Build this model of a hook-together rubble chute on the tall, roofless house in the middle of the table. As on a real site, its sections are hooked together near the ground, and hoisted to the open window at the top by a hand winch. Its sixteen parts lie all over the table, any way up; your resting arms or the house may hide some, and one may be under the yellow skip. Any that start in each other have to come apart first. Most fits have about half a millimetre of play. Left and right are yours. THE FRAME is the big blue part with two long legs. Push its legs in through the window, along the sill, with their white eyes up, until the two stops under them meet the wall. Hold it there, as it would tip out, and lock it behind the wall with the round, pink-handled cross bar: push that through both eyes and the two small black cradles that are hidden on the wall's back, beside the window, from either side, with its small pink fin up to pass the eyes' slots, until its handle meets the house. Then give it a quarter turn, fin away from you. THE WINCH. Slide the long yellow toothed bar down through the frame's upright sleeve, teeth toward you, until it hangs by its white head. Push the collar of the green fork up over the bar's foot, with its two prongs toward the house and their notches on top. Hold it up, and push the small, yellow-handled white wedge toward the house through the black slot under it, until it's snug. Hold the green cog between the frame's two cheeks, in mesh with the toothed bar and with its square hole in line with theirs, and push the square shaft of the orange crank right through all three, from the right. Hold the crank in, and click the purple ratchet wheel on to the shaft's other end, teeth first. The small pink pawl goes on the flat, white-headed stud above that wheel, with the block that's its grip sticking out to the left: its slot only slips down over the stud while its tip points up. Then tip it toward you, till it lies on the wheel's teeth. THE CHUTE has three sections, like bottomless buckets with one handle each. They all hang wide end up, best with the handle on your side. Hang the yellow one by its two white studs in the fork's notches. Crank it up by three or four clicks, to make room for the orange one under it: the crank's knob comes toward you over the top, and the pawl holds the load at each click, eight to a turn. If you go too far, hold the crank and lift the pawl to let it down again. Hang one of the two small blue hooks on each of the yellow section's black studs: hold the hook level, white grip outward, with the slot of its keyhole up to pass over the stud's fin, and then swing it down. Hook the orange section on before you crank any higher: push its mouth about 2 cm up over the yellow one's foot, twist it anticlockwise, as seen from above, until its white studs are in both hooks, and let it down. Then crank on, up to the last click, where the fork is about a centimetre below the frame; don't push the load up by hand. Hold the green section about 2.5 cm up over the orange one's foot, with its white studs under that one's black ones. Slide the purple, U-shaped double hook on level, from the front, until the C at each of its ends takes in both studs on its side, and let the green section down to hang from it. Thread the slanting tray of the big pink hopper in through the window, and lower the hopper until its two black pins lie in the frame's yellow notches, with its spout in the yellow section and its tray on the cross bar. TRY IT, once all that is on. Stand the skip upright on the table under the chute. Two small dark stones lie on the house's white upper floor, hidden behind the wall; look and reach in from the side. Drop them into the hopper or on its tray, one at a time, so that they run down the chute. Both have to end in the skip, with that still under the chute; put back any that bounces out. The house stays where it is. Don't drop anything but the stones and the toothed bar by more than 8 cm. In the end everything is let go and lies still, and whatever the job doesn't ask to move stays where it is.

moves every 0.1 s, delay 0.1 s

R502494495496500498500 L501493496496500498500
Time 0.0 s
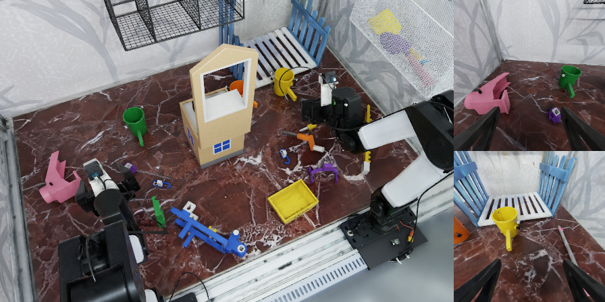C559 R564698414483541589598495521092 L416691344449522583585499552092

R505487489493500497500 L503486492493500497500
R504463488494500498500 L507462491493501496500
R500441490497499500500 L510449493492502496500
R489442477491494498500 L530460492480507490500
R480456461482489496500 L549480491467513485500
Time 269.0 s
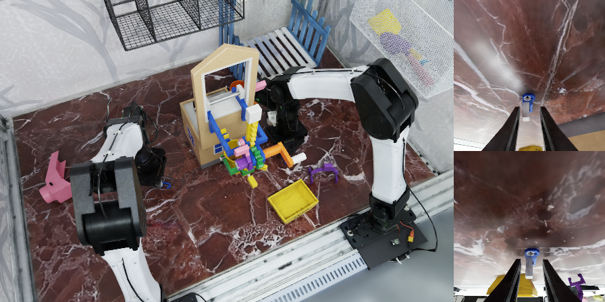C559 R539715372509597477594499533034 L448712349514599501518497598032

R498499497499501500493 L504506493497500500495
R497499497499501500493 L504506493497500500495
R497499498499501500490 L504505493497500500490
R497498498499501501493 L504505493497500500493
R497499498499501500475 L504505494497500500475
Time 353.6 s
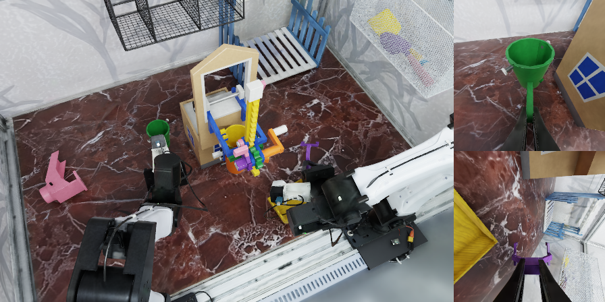C559 R545687347485550585477414546021 L455700358478550584597502524009

R489498488509475461490 L519519451494499505492
R489498488510475461490 L515519456494499505492
R489499489510475461490 L512519459494499505492
R489499489511476462490 L508518462494499505492
R490500490511476462490 L506517464494499505492
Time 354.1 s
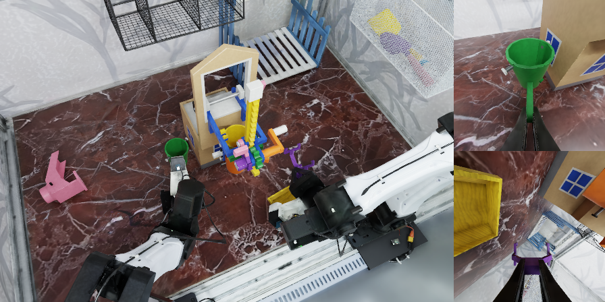C559 R539686341480549585434429525021 L466701344483551585598504518009

R490501491511477464490 L507517466495500505492
R492501492511479466490 L509516468495501505492
R493501493510481470490 L514516474496506504492
R492502493509483473490 L520514481497511503492
R494502494508485476490 L526513488498516501492
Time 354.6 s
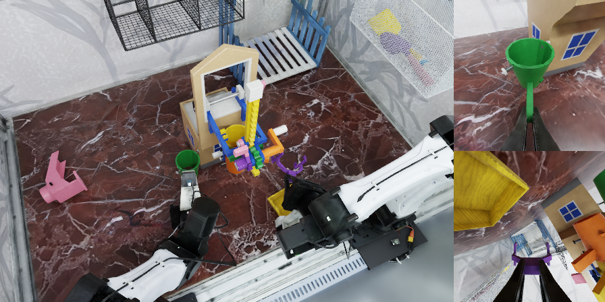C559 R535686338476548584411454501021 L473701336486550586599505514009

R494503495507487478490 L529511494500519500492
R495503495507488480490 L529510497501519500492
R495503495506489481490 L530511497501520501492
R494502495507488482490 L533509496501522501492
R493502495507488482490 L535507496502523500492
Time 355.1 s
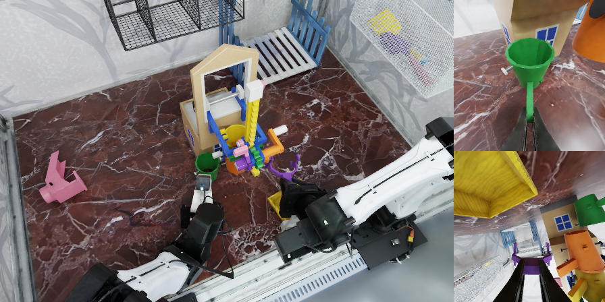C559 R532685336474548584404477483021 L484703335506548587600502492009

R489501493507487483490 L533509494501523501492
R485499492507487484490 L531512492500522502492
R479496490507486486490 L523509491500517502492
R476494489507486488490 L517505492499513502492
R477495489507487490490 L510504492499508502492
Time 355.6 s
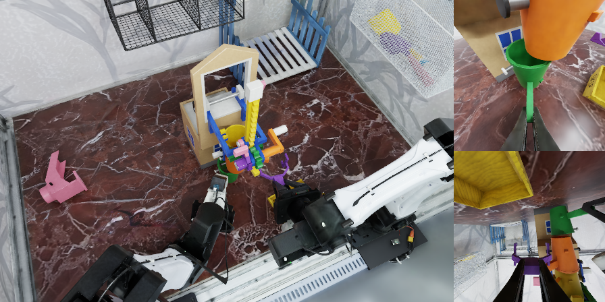C559 R526684333469547583405491469021 L494703336526546585596501471009

R478495489506488491490 L506505493499506503492
R486499492504492493490 L503506493499504503492
R492501495503494494490 L502507494498503503492
R497504497503496495490 L502508494498503503492
R500505498503497495490 L502508494498503503492
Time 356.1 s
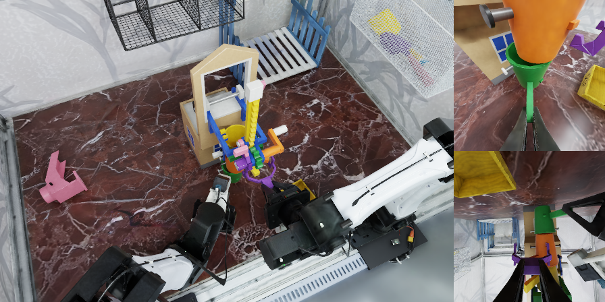C559 R520681331462545581409497459021 L495703335529546584595501468009

R501505499502498496490 L501508494498502503492
R501505499502499496490 L499508495498501502492
R501505499502499496490 L498508496
R502505500501499497490 L497507497
R502502500 L498505498
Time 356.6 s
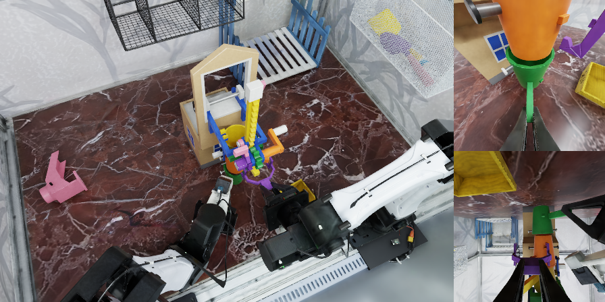C559 R519682330462545581409500458021 L496703334530546583594502465009

R502501501 L499503499
R502501501 L499502499
R502501501 L499502499
R502501501
hold
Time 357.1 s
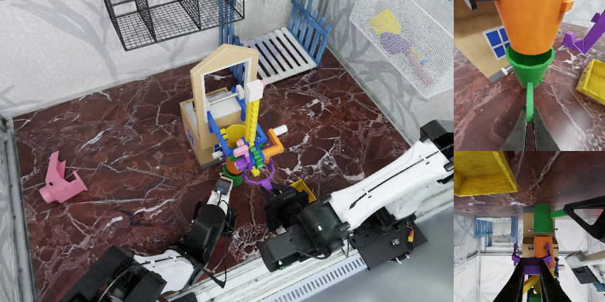C559 R520682330462545581410502457021 L496704334529547583594502465009

hold
hold
hold
L500501498498501500492
L499502497495501500492
L500496498497501499492
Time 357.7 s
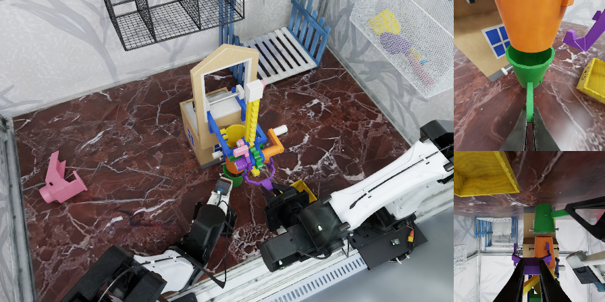C559 R520682330463545581410502457021 L496705333529549582594503465009

L501486502500501497492
L502485505502500497492
L502487507502499497492
L501490507
L501490507502499498492
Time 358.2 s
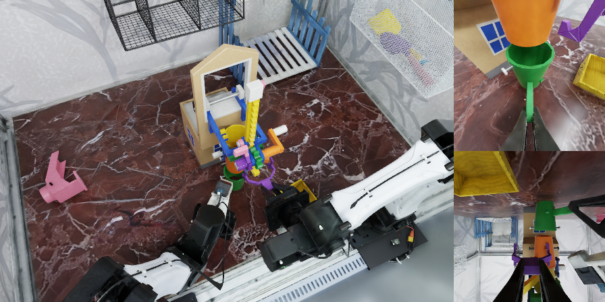C559 R520682330462545581410501457021 L496705332531551580593502463009

L502489508502499498492
L502488508503499497492
L501489507503499497492
L500492504502499498492
L501494503
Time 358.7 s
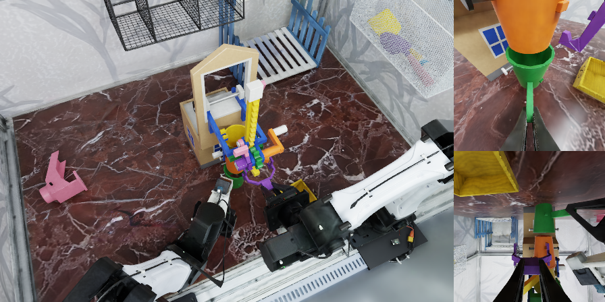C559 R520682330462545581410501457021 L496704333531550581593501463009

L501496502
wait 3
L500501499
L500502498
L501501498
L501500497499500501492
L501499497
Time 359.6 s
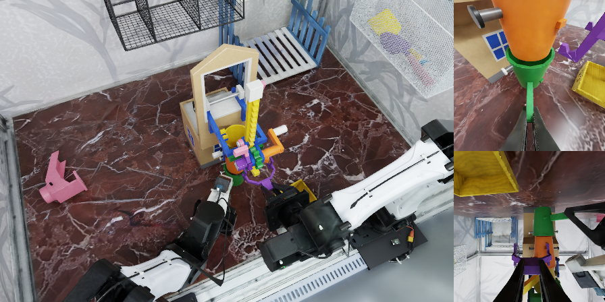C559 R520682330462545581410501457021 L496702333531549581593500464009

L501499498
L501499499
L501499499
L501497499
L502495500501501500492
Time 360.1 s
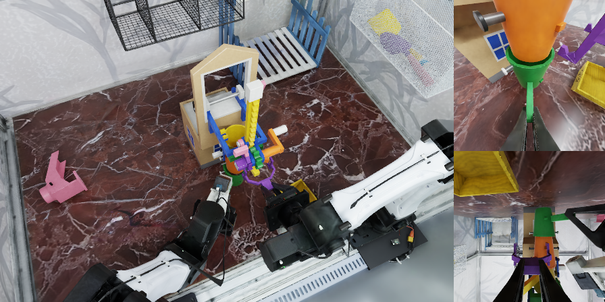C559 R520682330462545581410501457021 L496702333531550581593500464009

L502496500
L502499500
L502499499
L502499499
L502499499
L502500499
L502500499
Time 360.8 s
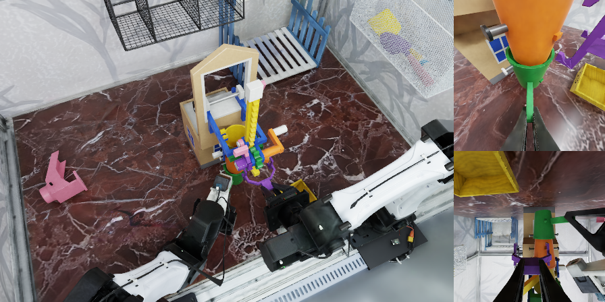C559 R520682330462545581410501457021 L496700333532549581593500464009

hold
R497500500 L500500499499500502492
R494501500 L499499498498500502492
R492501500 L499496498
R491501499 L498495498
R490501500 L498496498
R489502500 L498497498
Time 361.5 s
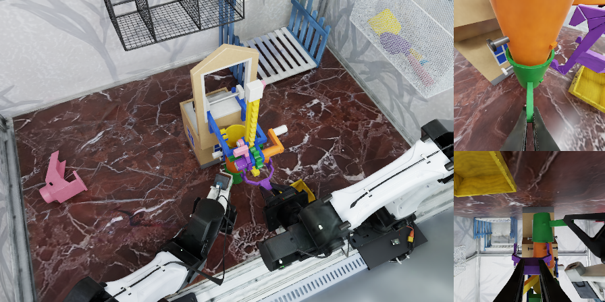C559 R519682330462545581410501457021 L496698333532549581593500464009

R488502499 L500494499
R487501499499501499490 L501491500500500501492
R487501499 L501493501
R487501499 L500498500
R488501499 L499502499
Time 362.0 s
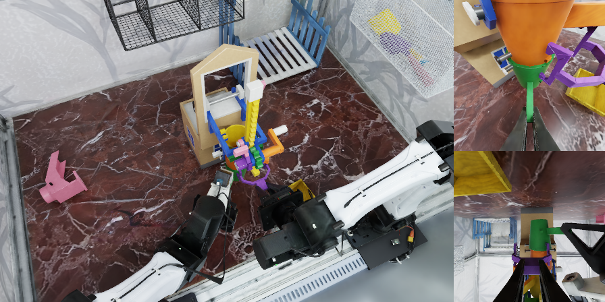C559 R517683330463546580409501457021 L496694333532549581593500464009

R488501500 L500502499
R488501500
R487501501
R487501501
R487500501
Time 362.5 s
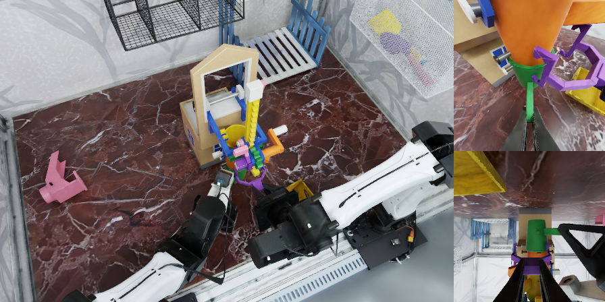C559 R514683330463547580410502457021 L497695333532549581593500463009

R487500500
R487500500
R488501500
R488500501501501500490
R490500501
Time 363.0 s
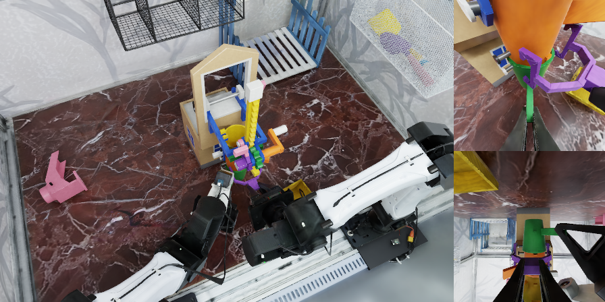C559 R512683331463547580409502458021 L496695333531550581593500464009

R491500500
R494500500
R494500500
R494500500
R494500500
R495500500
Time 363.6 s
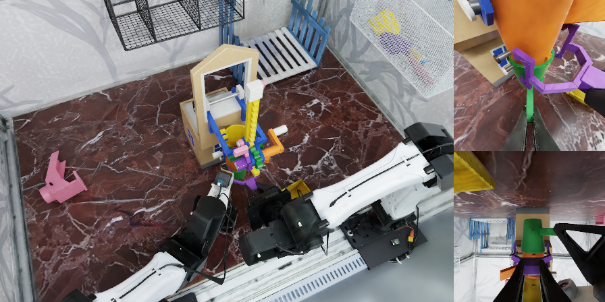C559 R511683331464547581409502458021 L496695333531550581593501464009

R497500500
hold
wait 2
R498499501499500500490
R497499502
R496500503498500500490
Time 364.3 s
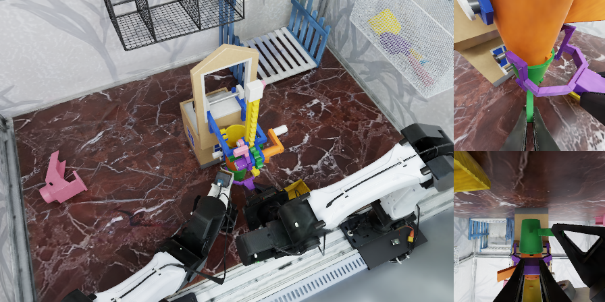C559 R509683331464547581409502458021 L496695333531550581593501464009

R496501504497500500490
R497501504497500499490
R497501503496500500490
R496500502497499500490
R496501502497499500490
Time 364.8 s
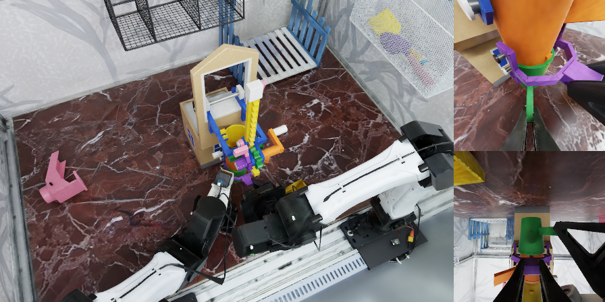C559 R508683334465547581409502460021 L496695333531550581593501464009

R497500502
R497500503
R498500503
R499500504498500501490
hold
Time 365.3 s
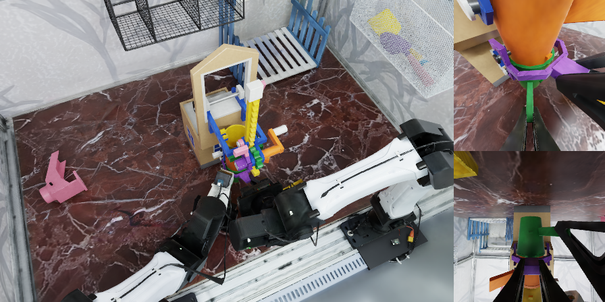C559 R507683336466548581408503460021 L496695333531550581593501464009

hold
R502501500
R502501500
R502500500
R502500500
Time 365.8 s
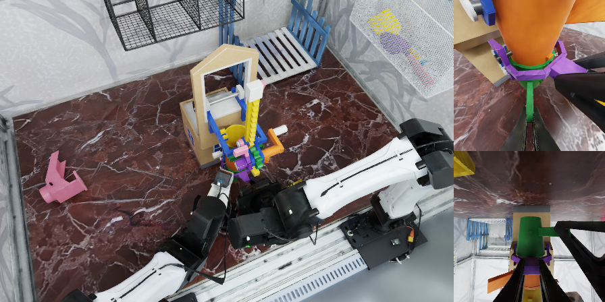C559 R507683336466548581408502460021 L496695333530550581593501464009

R502500500
R502500500
hold
hold
hold
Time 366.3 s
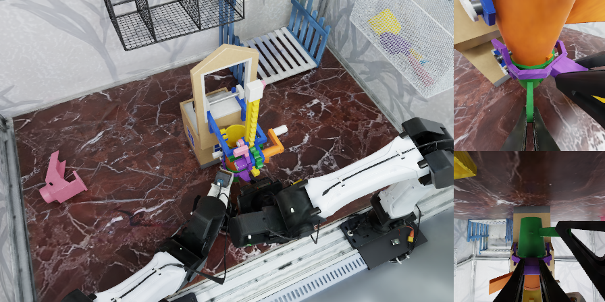C559 R507683336465549580408501460021 L496695333530550581593501464009

hold
L500500501501500499492
R499500499501500501490 L500500502502500498492
R499501499 L500502502
L500505501
R499501500 L499507499500501499492
R498501500502500502490 L499508498
R498502500 L497510497
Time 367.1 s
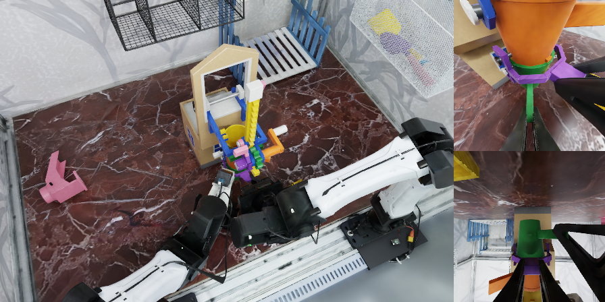C559 R507684336466549580408502460021 L497695334531548582593500464009

R499503500 L496513496498501501492
L496512496
L496510496
L496509495
L496509495
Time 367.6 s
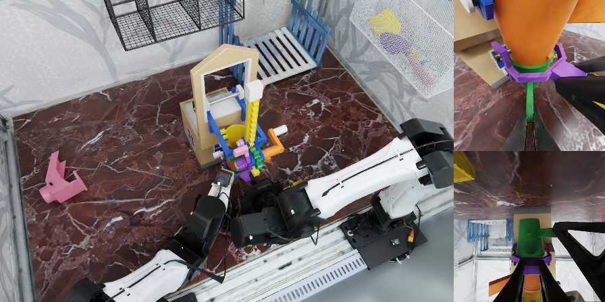C559 R507685337465547581408500460021 L497696334532548582593500464009

L496509495
L496509495
L497508496
L498505498
L499503499
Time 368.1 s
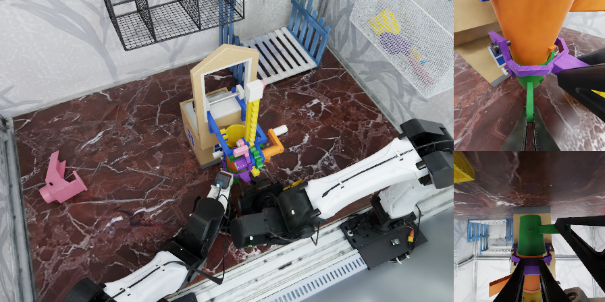C559 R507685336465547581408500460021 L496698333532549581593500463009

L499503499
L499503499
L499503499
L499502499
L499502499
L499502499
L499502499
L499502499
L499502499
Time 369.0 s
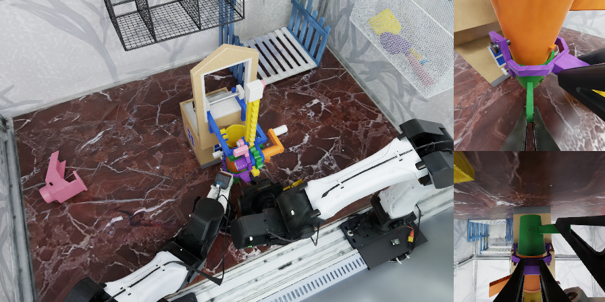C559 R507685336465547581408500460021 L496698333532548581593500463009

R500500500500500499514 L500501500
R500500500500500499514
R500500500499500499512 L500500500500500500514
L500499501501500500514
L500499501501500500512
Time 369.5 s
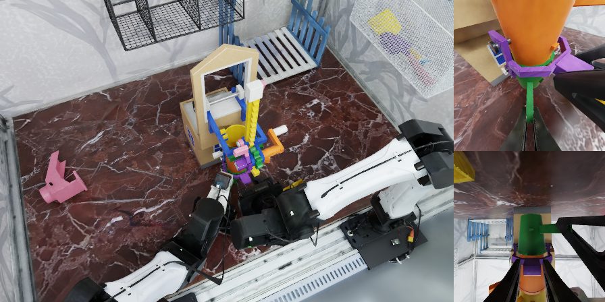C559 R507685336465547581408501460034 L496698333532549581593500463015

hold
L500498502
L500497502
R498499499 L500497502
L500497502
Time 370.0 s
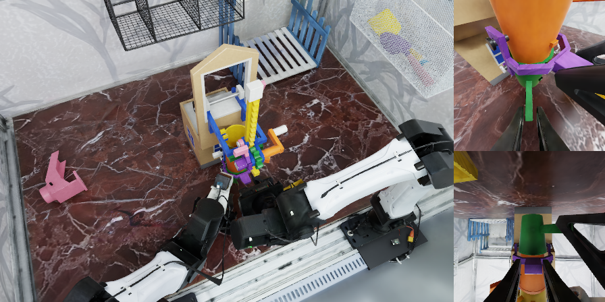C559 R508685336466547581408502460034 L496699333532550581593500463021

L501497502
L501498501
hold
hold
hold
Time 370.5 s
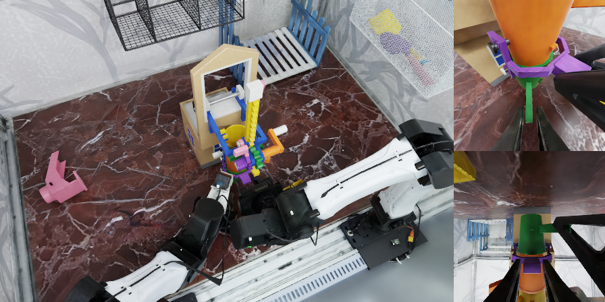C559 R507685336465547581408501460034 L496698333533549581593500463021

hold
R507496493500501499500 L495501489497499501500
R515493485 L489502478495499503500
R517493479496502499500 L486494474496498502500
R517495476493502499500 L486491475496498501500
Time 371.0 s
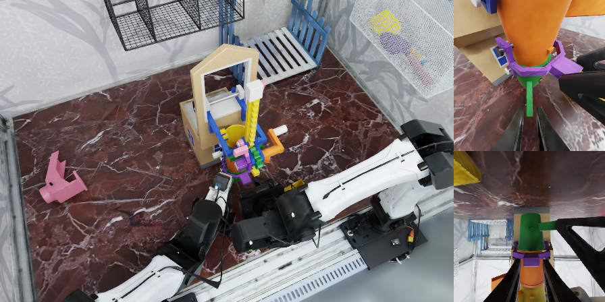C559 R508683333465549580409501460034 L495695331533547582593500462021

R518500483484504500500 L480491490494494501500
R518506488477506500500 L473492505493491502500
R521508491472507500500 L464493518490486503500
R521503489469507502500 L459491526489484503500
R520500489468508504500 L455495527486483503508
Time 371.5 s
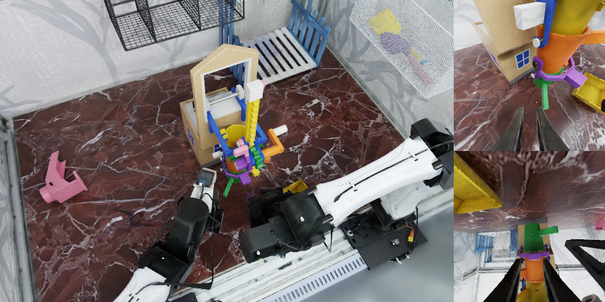C559 R513684327468565569407493464034 L485688332523548585596500474021

R519500487467507504500 L451499527483483504508
R519501485467507504500 L446501524481482504505
R519502484467506503500 L443500522482482503500
R519502482467506503500 L439502517482482501500
R519503482467506503500 L437505513481481500500
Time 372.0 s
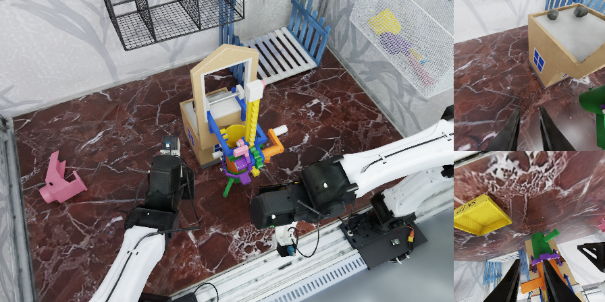C559 R519682324469585543405477478034 L463686346498563577600501502029

R519502480466506503500 L436506507481482498500
R518501479466506504500 L437506504481482497500
R518498478465506504500 L436508497482483496500
R518497477465505505500 L437509493482483495500
R517495480467507505500 L438511487482483493500
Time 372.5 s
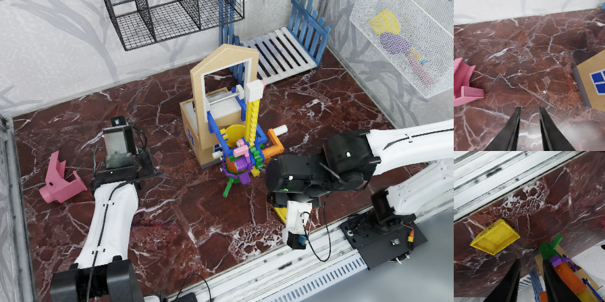C559 R525680320467594512406467499034 L433687352479577560595502531029

R517494483468509505500 L439511485483483492500
R517494493473515505500 L440512482484483492500
R517494503477521505500 L442512479485484491500
R518494509480526505500 L452510482488486493500
R517493513481529505500 L460507485491488494500
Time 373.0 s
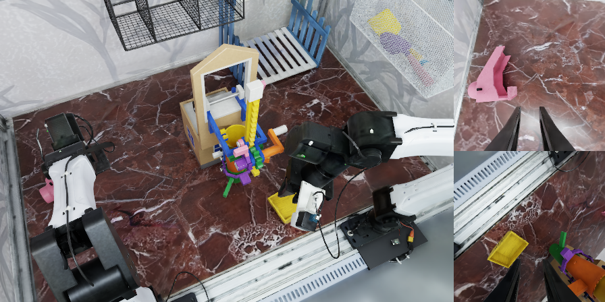C559 R530677322459591492411463527034 L405690349471587540584502554029

R518493515481531505500 L481504489494494496500
R518494517481532506500 L494502491495497496500
R518495519481534506500 L502501493496499497500
R518495519482534506500 L503501495497500497500
R516495518483533506500 L503500496497500498500
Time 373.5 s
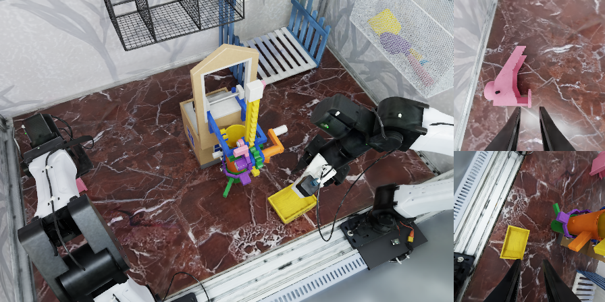C559 R537673333450586496435465568034 L396692347471589535580502561029

R516496517484531507500 L503500496497500498500
R515497516485530507500 L502501496497500498500
R515497515486529507500 L502501497
R514497516486529507500 L501502498
R514497517486530507500
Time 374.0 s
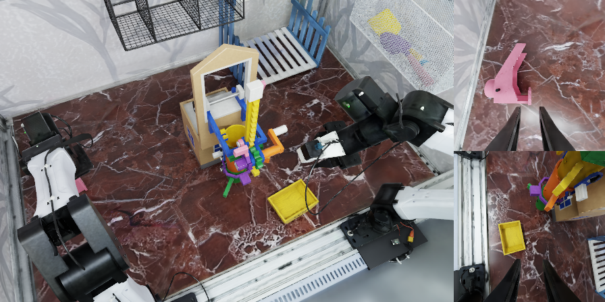C559 R545670343444583508472473592034 L397692346472590533580503560029

R516497519486532507500
R516497519486533508500
R518496522487536509500
R519494524488537509500
R521493525488538510500
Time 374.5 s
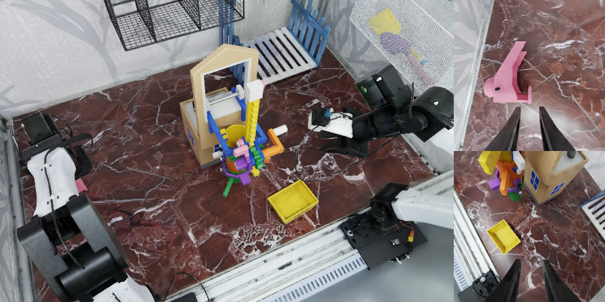C559 R553668353446581522517485597034 L397692346473591532580503560029

R522492526489539510500
R521490526491538510500
R520488527492537510500
R517489524495530508500
R514490520497524507500
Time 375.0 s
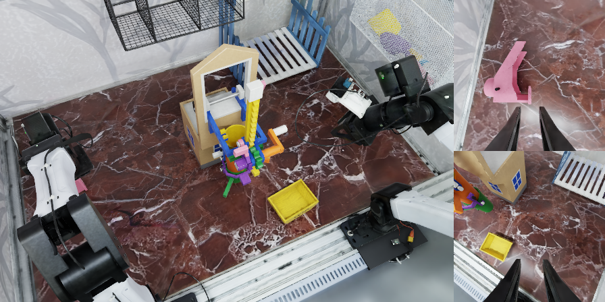C559 R563666363453581536561500579034 L397692346473591532580503560029

R507493513499514505500
R503494508501508504500
R500494506502504503500
R499494505502503502500
R499495505502503502500
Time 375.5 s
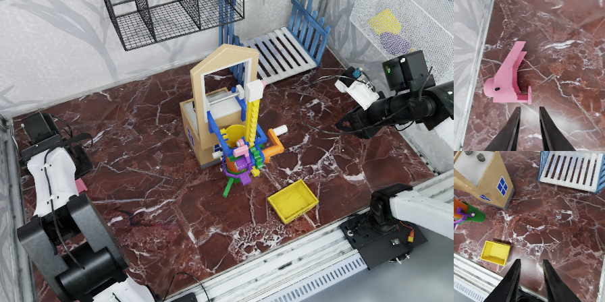C559 R565666366457581539572505569034 L397692346473591532580503560029

R499494505503502502500
R499496504503502502500
R499496504
R499497504
R499498503
